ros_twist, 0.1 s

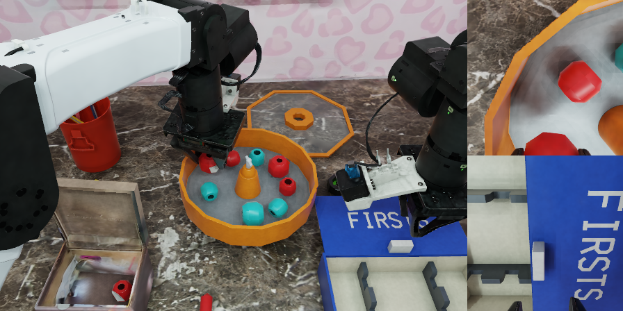R 249 -238 117, 0 0 -100, 100 -6 0, 33. L 391 29 103, 15 -6 -99, -38 -93 0, 35. Camera -56 19 543, 71 -4 -70, -6 -100 0

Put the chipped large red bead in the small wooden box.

right_twist: {linear: {x: 0.000, y: 0.000, z: 0.000}, angular: {x: 0.00, y: 0.00, z: 0.00}}
right_gripper: {position: 0.032}
left_twist: {linear: {x: -0.061, y: -0.024, z: 0.034}, angular: {x: -0.03, y: -0.09, z: -0.29}}
left_gripper: {position: 0.023}
